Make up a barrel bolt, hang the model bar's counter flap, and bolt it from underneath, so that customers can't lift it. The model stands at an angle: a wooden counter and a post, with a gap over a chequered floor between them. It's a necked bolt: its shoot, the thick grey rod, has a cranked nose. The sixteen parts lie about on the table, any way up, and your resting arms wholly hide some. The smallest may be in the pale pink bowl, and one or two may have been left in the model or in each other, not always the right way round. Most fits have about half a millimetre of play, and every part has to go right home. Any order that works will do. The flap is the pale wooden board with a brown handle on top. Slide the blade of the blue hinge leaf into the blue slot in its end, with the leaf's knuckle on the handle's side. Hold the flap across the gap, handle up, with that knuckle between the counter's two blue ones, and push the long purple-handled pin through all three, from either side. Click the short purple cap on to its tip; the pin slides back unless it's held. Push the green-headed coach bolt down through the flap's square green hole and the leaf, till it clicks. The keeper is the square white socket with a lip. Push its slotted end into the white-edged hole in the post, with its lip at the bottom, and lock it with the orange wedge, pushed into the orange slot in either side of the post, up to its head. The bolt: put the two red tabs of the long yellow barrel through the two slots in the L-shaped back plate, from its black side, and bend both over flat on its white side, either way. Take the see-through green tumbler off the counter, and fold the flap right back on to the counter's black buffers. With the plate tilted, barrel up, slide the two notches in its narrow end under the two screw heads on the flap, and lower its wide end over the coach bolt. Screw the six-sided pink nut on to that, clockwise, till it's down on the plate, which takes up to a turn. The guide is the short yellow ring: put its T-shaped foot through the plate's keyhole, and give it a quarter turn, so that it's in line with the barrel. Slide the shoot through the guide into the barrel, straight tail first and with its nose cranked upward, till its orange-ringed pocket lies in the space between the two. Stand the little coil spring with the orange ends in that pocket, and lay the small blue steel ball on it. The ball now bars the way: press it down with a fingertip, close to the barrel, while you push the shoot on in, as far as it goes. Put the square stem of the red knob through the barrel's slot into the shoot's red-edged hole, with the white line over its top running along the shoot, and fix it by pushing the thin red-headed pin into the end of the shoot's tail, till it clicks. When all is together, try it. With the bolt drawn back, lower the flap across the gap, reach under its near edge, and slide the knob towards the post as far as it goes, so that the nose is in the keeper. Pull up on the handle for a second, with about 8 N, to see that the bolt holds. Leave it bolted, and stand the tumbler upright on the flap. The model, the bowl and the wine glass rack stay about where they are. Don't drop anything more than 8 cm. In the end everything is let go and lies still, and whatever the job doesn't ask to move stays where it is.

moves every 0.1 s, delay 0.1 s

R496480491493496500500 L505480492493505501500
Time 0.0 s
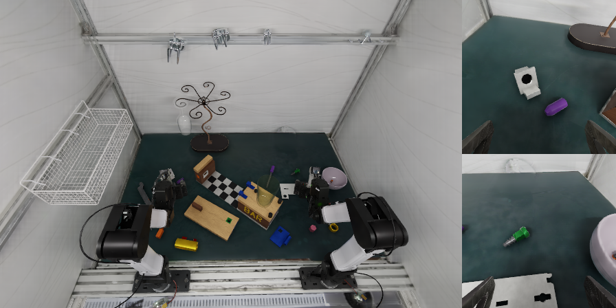C549 R594708389515548586599493487095 L432708382484546588598494521094

R492459481487492501500 L509461483486509502500
R486440473481487501500 L515443475480515503500
R482439466475483501500 L520446466472519503500
R480462453463481500500 L524471453460522505500
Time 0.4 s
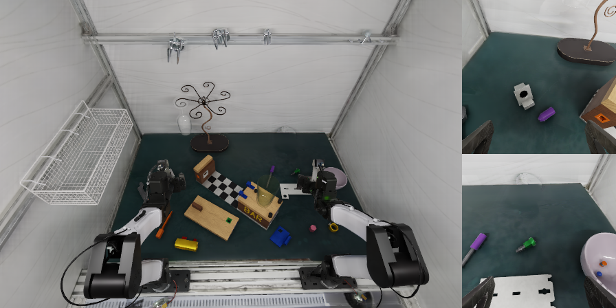C549 R591689387508550586600494494095 L434687382490546588599496513094

R480480442455480499500 L526489443453523505500
R479482436454479499500 L526490437451524506500
R478475433456478499500 L525482435453524505500
R484490445465484500500 L520496446463519504500
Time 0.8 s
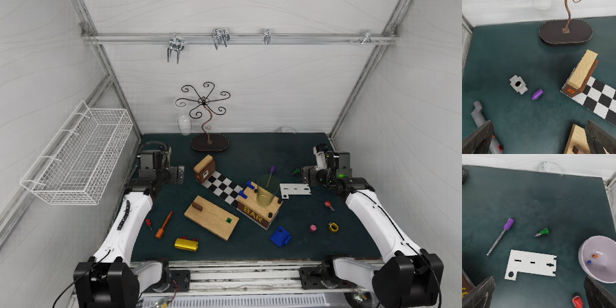C549 R585668377493574566598495517095 L441668373504573568600503491094

R491507457474489500500 L512512456473512502500
R495520467481494500500 L506523464480507501500
R497514478488496500500 L504517476487504500500
R498507488494497500500 L503511486492503500500
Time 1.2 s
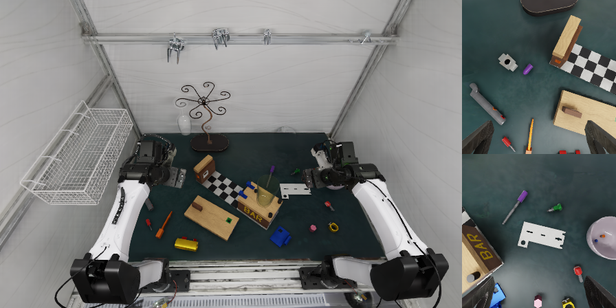C549 R583668369489585551597498524095 L443668364507584554598502483094

R498504492496498500500 L503507490494502500500
R498502495 L503505493496502500500
R499500497 L502503496
hold
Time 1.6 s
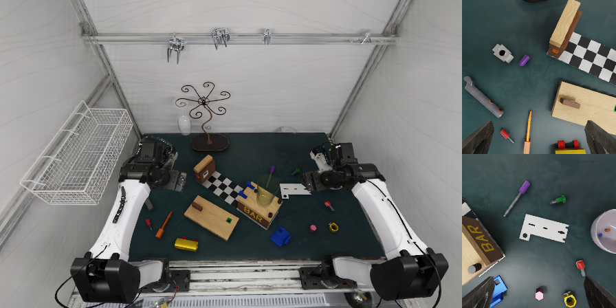C549 R583670366488587547597499526095 L444670361508587548598501481094

R499498501
R499498502
R499498502
R500498502
R500498502
R500498502
R500498502
R500498502
R484504498502488507500
R469511494502475515500
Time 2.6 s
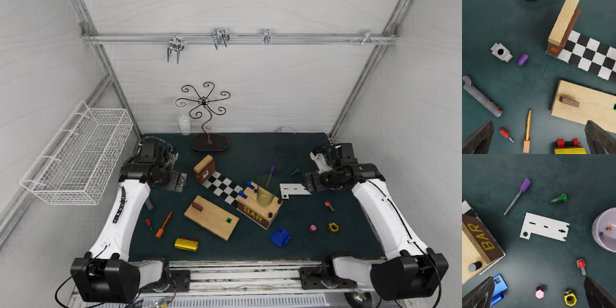C549 R582669366486587547596500528095 L444671361509587548598501480094

R457514488505465521494
R452513483508460524494
R452502481514460527500
R452492481519460529500
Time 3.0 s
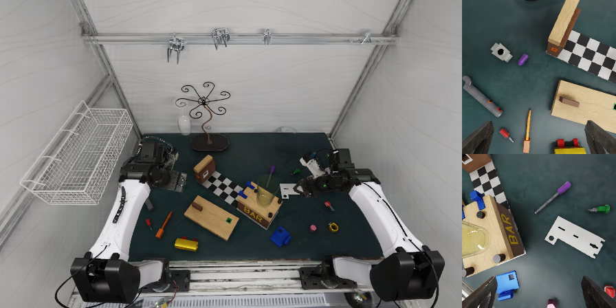C549 R571675363458582539582516555089 L444671361509587548598501480094

R456486479523461530500
R459482478525462531500
R461485482525460529500
R460488486525458527500
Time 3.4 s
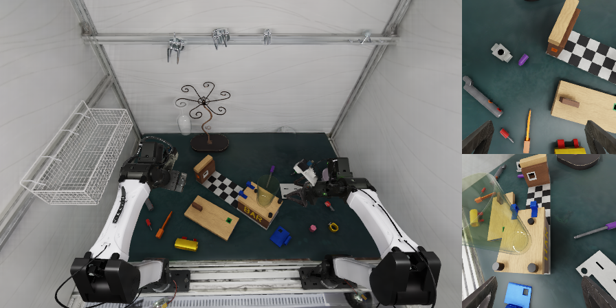C549 R559673357425559530551522583089 L444671361509587548598501480094

R460497493525458525500
R459503496526458525500
R471496496521471520500
R485489496516483514500
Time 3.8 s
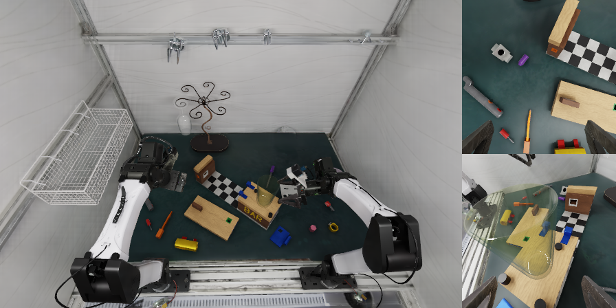C549 R547676357407536504509512599089 L444671361509587548598501480094

R496486492510493509500
R499488493505496506500
R499493493500498505500
R500494493498499504500
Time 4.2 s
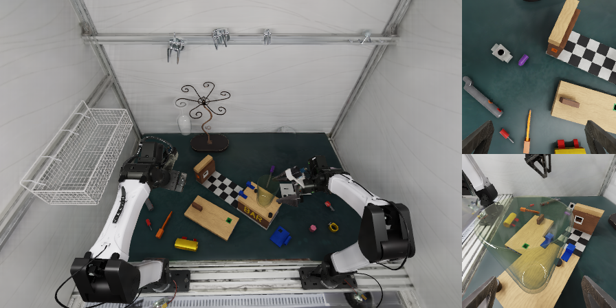C549 R544674357404529499499499600089 L444671361509587548598501480094

R500495494497500503500
R501497495
R501499496
R501502497
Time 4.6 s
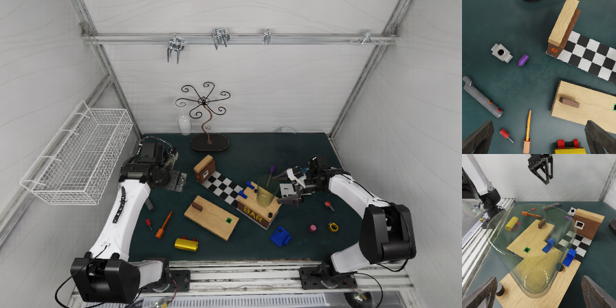C549 R544672356403525498498498600089 L444671361509587548598501480094

R501504498
R501504499
R501503500
hold
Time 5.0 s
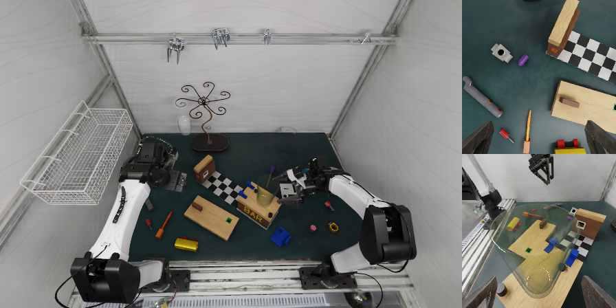C549 R544673356403525498498500600089 L444671361509587548598501480094

hold
hold
R488503499
R477505498501501500500
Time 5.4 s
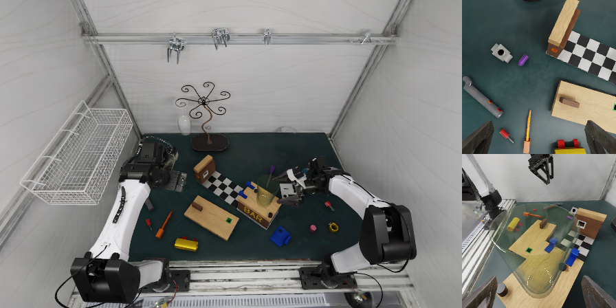C549 R544673356403525498498501600089 L444671361509587548598501480094

R471505499
R471502506505502500500
R478500514505503499500
R481501513504503499500
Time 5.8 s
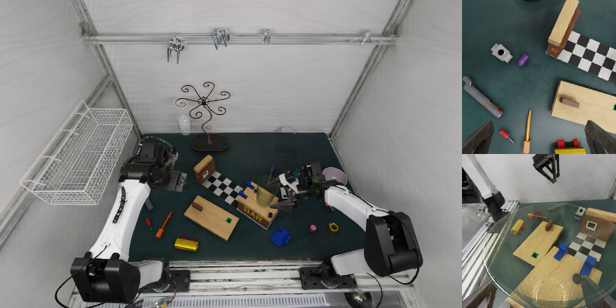C549 R536676352403525496497504600089 L444671361509587548598501480094

R488500512504503499500
R493501510504503499500
R497501510504503499500
R497501508504502499500
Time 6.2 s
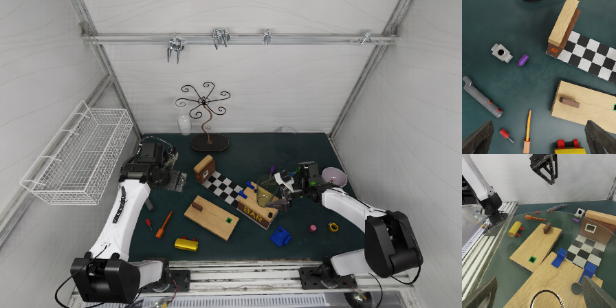C549 R533675353403524497497504600089 L444671361509587548598501480094

R498502507504502499500
R498502506504502498500
R498502505503501498495
R498502504502501499495
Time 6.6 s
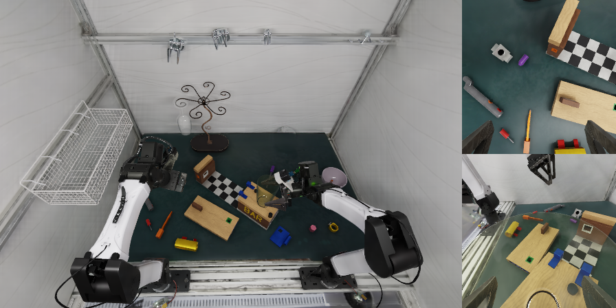C549 R533675354403525498499502600088 L444671361509587548598501480094

R499501503501500500490
R499500502501500500490
R500501501500500500490
R500500500500500500490
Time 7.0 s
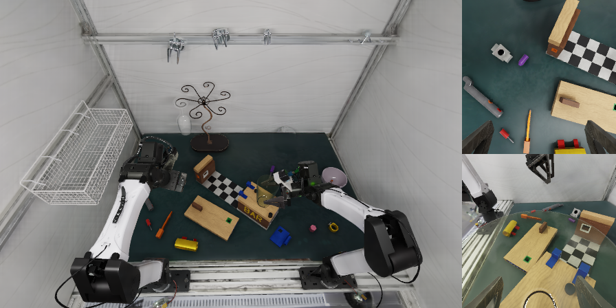C549 R533676355403526499499501600075 L444671361509587548598501480094

R500500500500500500490
R500500500500500500490
R500500500500500500495
R500500500500500500495
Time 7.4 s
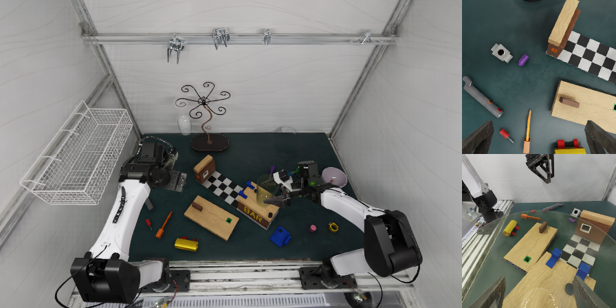C549 R533676355403526499499501600071 L444671361509587548598501480094

R500490500500500500495
R500480500500500500505
R500470500
R500460499
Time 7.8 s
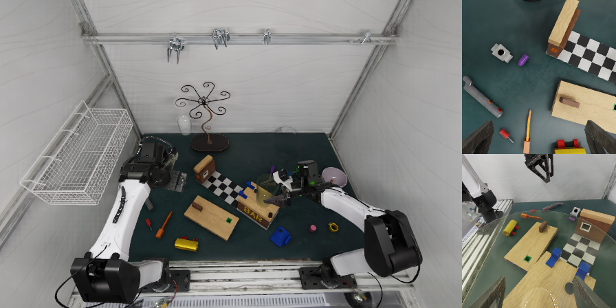C549 R533676355404527500500503600071 L444671361509587548598501480094

R500450503503500503500
R500444506504501504500
R500452519504505504500
R500461531504508503500
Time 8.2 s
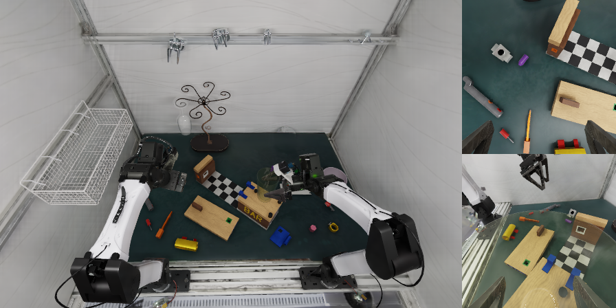C549 R532667358404529502503504600071 L444671361509587548598501480094

R499470538503510503500
R498477546504512503500
R499480550505513504500
R500479553507514504500
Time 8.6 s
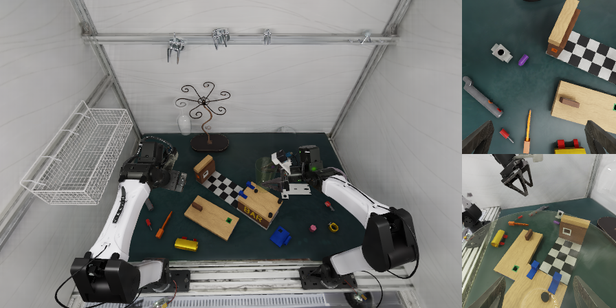C549 R531665367405530510513507599071 L444671361509587548598501480094

R500474543509511504500
R500472544510511504500
R499472546511511504500
R498475553511513504500
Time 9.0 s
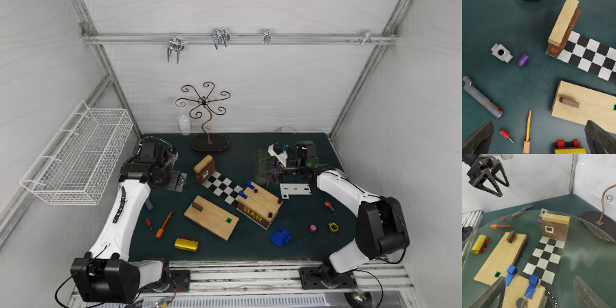C549 R530667379407532521525509597071 L444671361509587548598501480094

R499476542510510504500
R499476542511511504500
R499474545511511504500
R498473553512513504500
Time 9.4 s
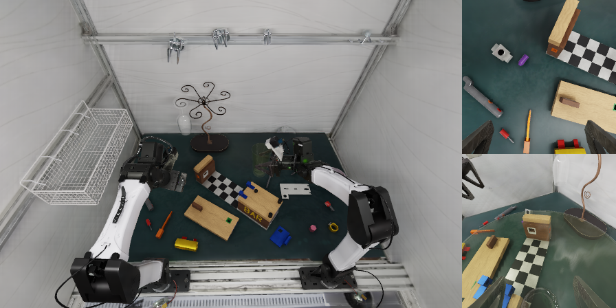C549 R530670391411533531536509593071 L444671361509587548598501480094

R500472544512511504500
R500473543512511504500
R499473545513511504500
R497474553513513504500
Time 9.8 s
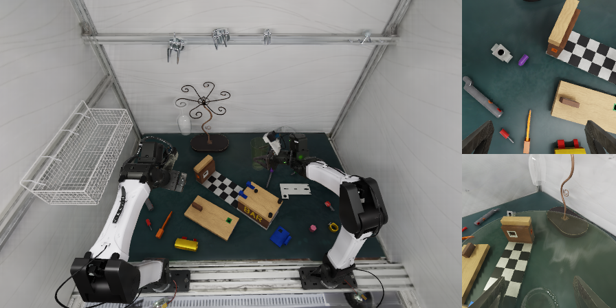C549 R529673403416535541546509588071 L444671361509587548598501480094

R498472543513510504500
R497473542513511504500
R496472544514511504500
R495472552514512504500
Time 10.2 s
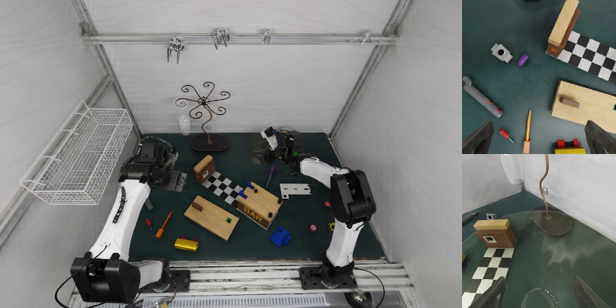C549 R529677414421536550556508582071 L444671361509587548598501480094

R496470543514510504500
R498471542514511504500
R497472544514511504500
R496472552515513504500
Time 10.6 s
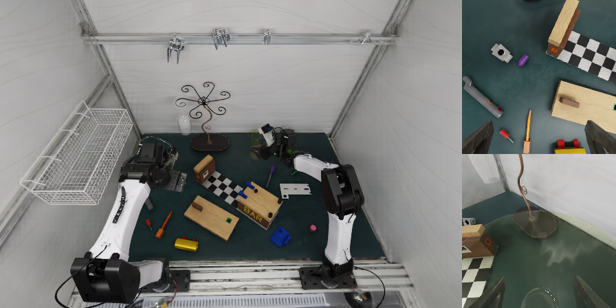C549 R529682425428537558565507576071 L444671361509587548598501480094

R496470542514510504500
R498472541514511504500
R498471543514511505500
R496472551515512505500
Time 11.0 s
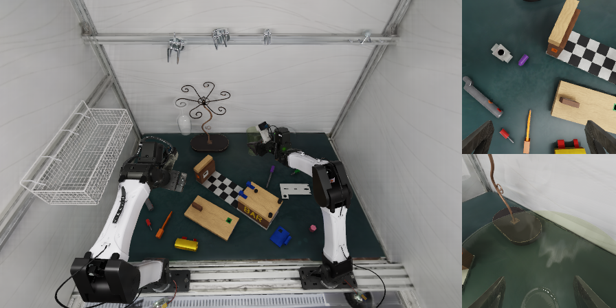C549 R528688436435538566573506568071 L444671361509587548598501480094

R497470542514510505500
R498473540514510504500
R498474541514511504500
R497475546514512504500
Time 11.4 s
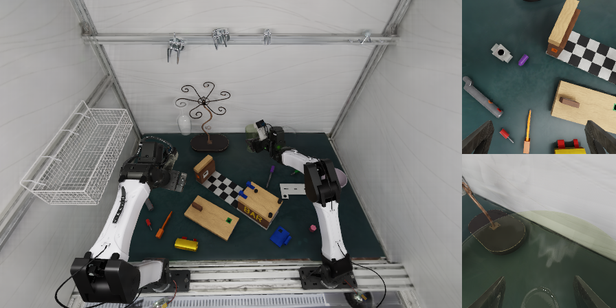C549 R527693447442538572579504561071 L444671361509587548598501480094

R498473535513509504500
R499478527511508504500
R499479522511506504500
R498474521512505504500
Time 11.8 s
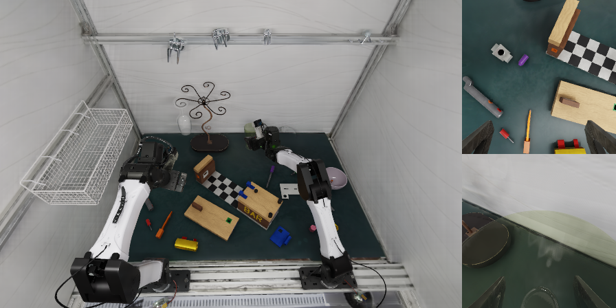C549 R527699455449537577584503554071 L444671361509587548598501480094

R498474517513503504500
R498472513513502504500
R497473511513501505500
R497473511512501504500
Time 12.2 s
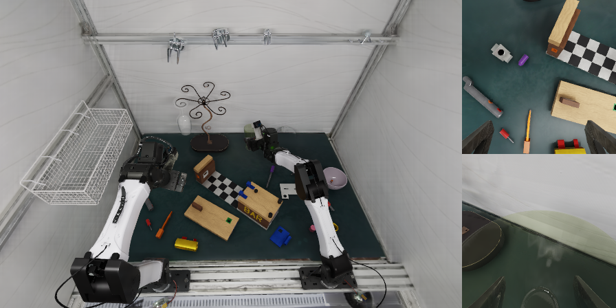C549 R527703457451537579585502552071 L444671361509587548598501480094

R497476510511501504500
R498479509510501504500
R498482508510501504500
R498485508509501503500
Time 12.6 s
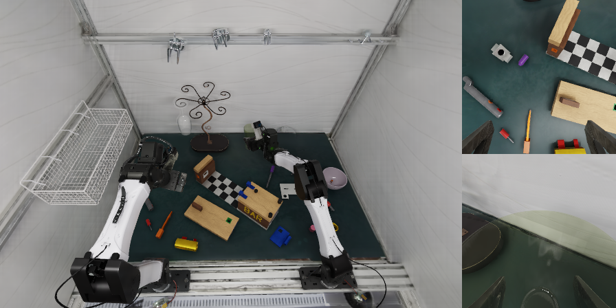C549 R526703458450534580585502552071 L444671361509587548598501480094

R498488507509501503500
R498488506508501503500
R499488506507501502500
R499488505506501502500
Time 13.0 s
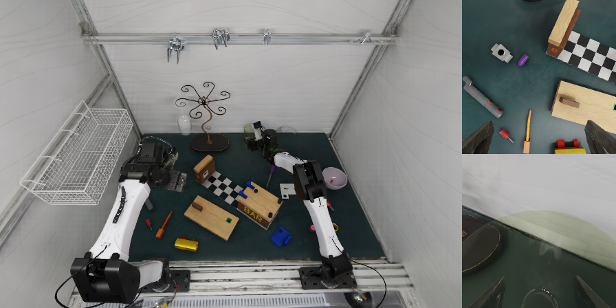C549 R526703459450532581585501552071 L444671361509587548598501480094

R499488505506501502500
R499488505506501502500
R499488505506501502500
R499488504505501502500
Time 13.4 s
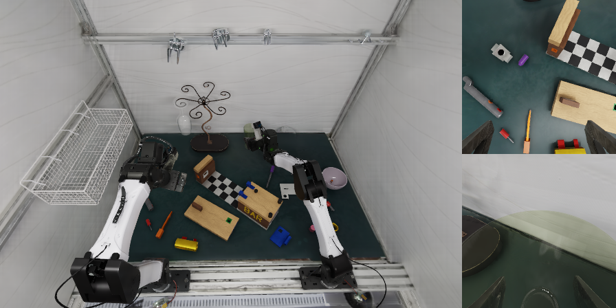C549 R526703459450531581585501552071 L444671361509587548598501480094

R499488504505501502500
R499488503504500502500
R499488503503500501500
R499489502503500501500
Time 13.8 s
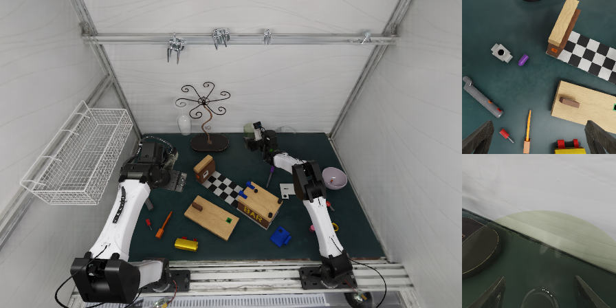C549 R526703459451529582586501552071 L444671361509587548598501480094

R499489502503500501500
R499489502
R499489502
R499490502
R499490501
R499492501
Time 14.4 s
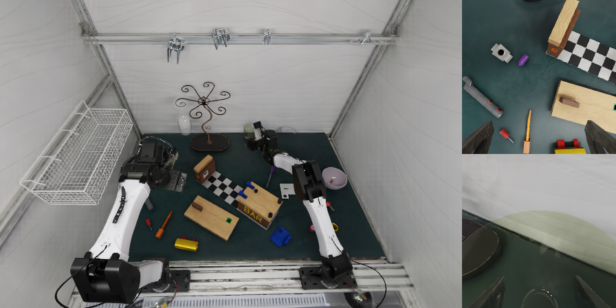C549 R526702460451528582586501551071 L444671361509587548598501480094

R500494500
R500495500
R500496500
R500496500
R500496500
R500496500
R500496500
R500496500
R500496500
R500497500
R500496500
R500496500
R502502500 L492515515495489498500
R504508500 L483530530489479497500
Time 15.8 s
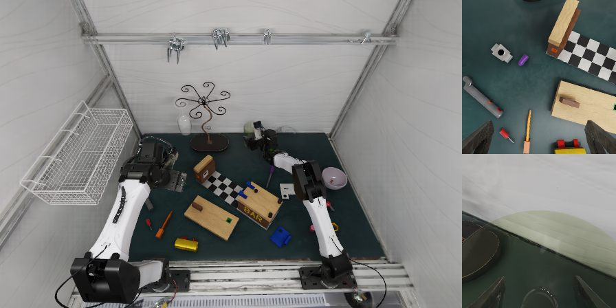C549 R526701460450527582586500551071 L444671361509587548598501480094

R504510500 L478543543485471496460
R504514500 L474545550485466496460
R505518499 L473539551487464497469
R505522499 L472535551488463497489
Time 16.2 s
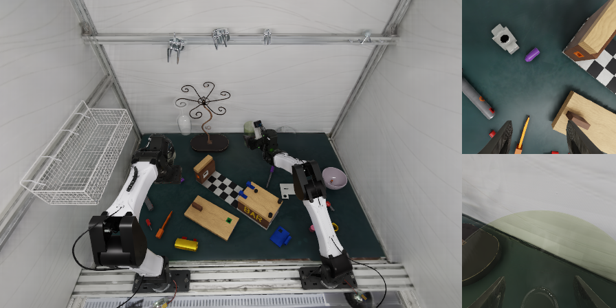C549 R526700460450525583586500551071 L440685372502595532600496505052

R505523499497501499500 L472537550487463497494
R505525498496501499500 L472542545485463497500
R505526498496501498500 L473545540482463497500
R505526498496501498500 L474547535480462496500
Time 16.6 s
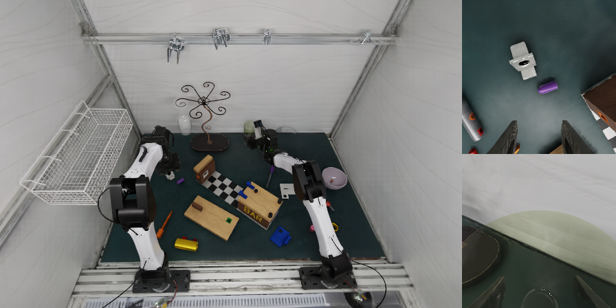C549 R526699460450523583586499551071 L432697391496598521592495539044

R505526498496501498500 L481533517484472497500
R505526498495500499500 L489519498488482499500
R504526498495500499500 L496507484491491500500
R504525498496500499500 L498501488494495500500
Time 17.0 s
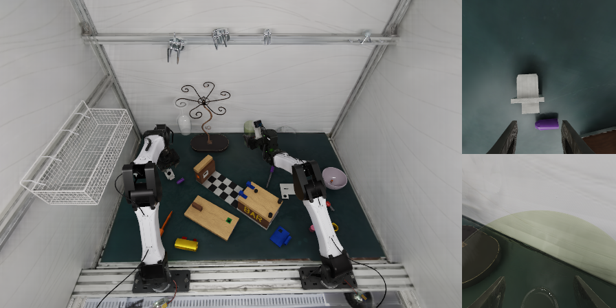C549 R526699460450524583586500551071 L427707400496600509579498561044

R503521498496500499500 L498501491495497500500
R502512499 L498500492496498500500
R502508499 L497500494497499501500
R501508499 L497501497
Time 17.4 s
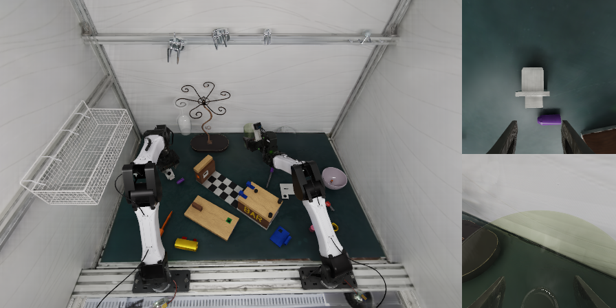C549 R526703460450525583586500552071 L427707397496600505577500563044

R501508499498500499524 L498501498
R501508499498500499524 L498501500
R501509498497500499514 L499502500
R501512498496500498500 L499502501
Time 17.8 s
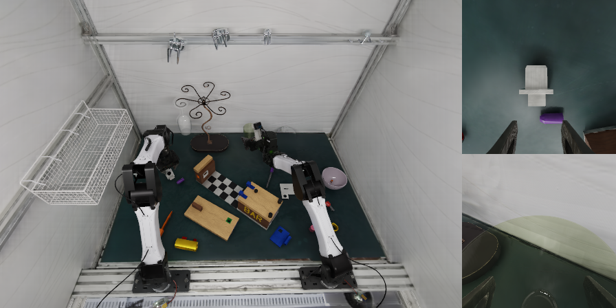C549 R526702460450523583586499552094 L427707397495600505577501563044

R501512498496500498500 L499502501
R501512498496500498500
R501511498496500499500 L500502500
R501509499497500499500 L500502500
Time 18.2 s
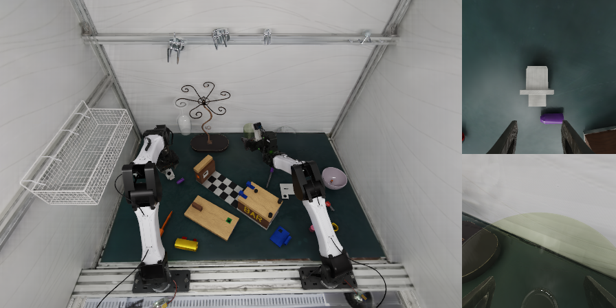C549 R526703460450525583586500552094 L427707397495600505577501564044

R504505494
R507501488 L500502500
R513493480
R516471476504500501500
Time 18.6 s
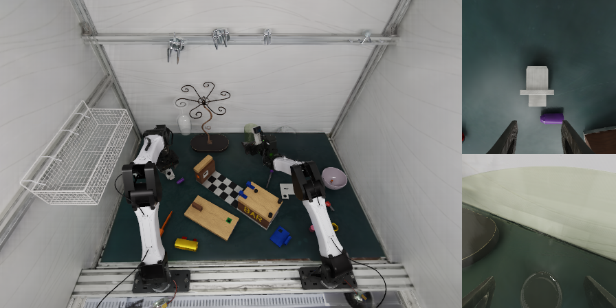C549 R527710457451531581586501551094 L427707397495600505577501564044

R519461472505500501500
R519452472507500502500
R511449484510499503500
R504447496512499503500
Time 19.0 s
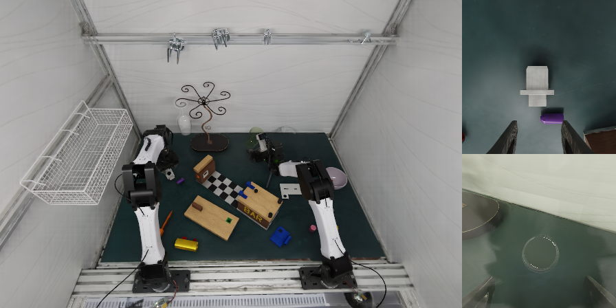C549 R534713446452537580586503550094 L427707397495600505577501564044

R498451504512499503500
R497459503510499502500
R497462503509499502500
R497462502509499502500
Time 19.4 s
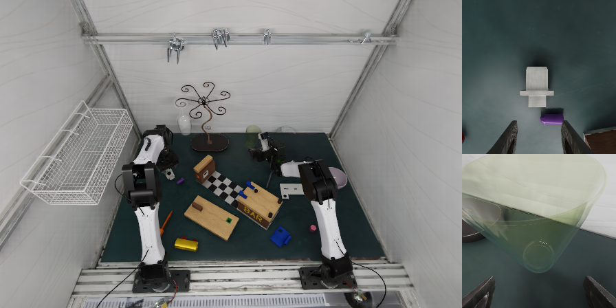C549 R535709446452534581586502550094 L427707397495600505577501564044

R497465502508499502500
R497474502506499502500
R498488501503499501500
R499502500
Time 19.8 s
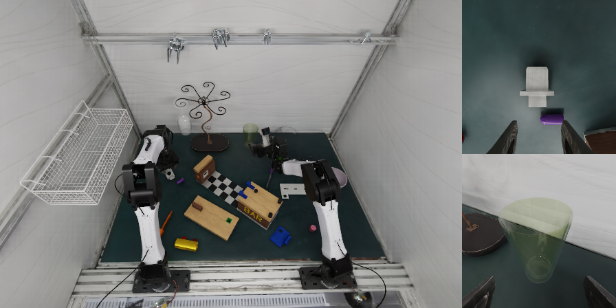C549 R535699446451526583586500551094 L427707397495600505577501564044

R499507500
R500507500
R500507500
R500507500
R500507500
R500507500
R500507500
R500506500
R500506500
R500506500
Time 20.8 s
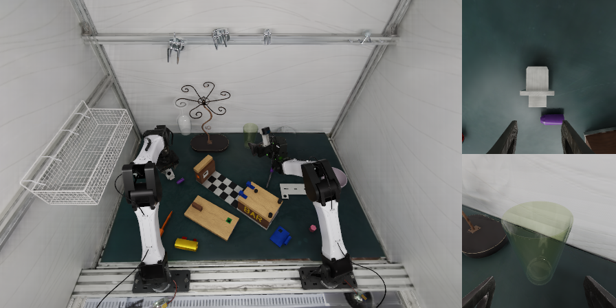C549 R535698446450526583586500551094 L427707397495600505577501564044

R500505500
R500504500
R500504501
R500504501
R500502501
